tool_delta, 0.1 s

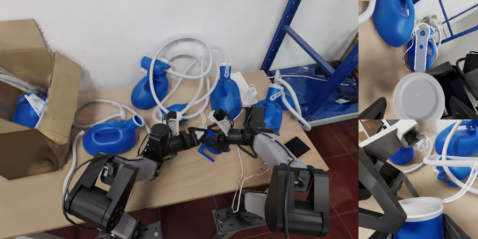R 101 656 419, -85 42 34, 42 11 90, 61. L 72 652 418, 83 21 52, 41 -86 -31, 84. Camera 793, 0 80 60, 100 0 0

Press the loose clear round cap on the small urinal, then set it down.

R500499501500500500459 L515502493500506503499
